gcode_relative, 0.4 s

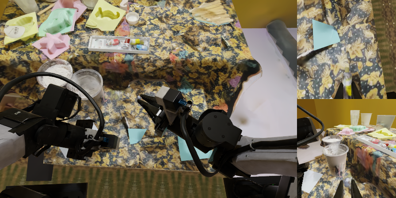R 245 39 143, 59 80 -3, 80 -59 0, 9. L 158 158 26, -6 -55 -83, -98 17 -4, 10. Camera 71 40 562, 39 -3 -92, -3 -100 2

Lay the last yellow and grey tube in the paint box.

T1 G91 G1 X0.0 Y0.0 Z0.0 A0.0 B0.0 C0.0 S4.1
T2 G91 G1 X30.9 Y-21.0 Z70.8 A-2.8 B-6.1 C-9.3 S5.6
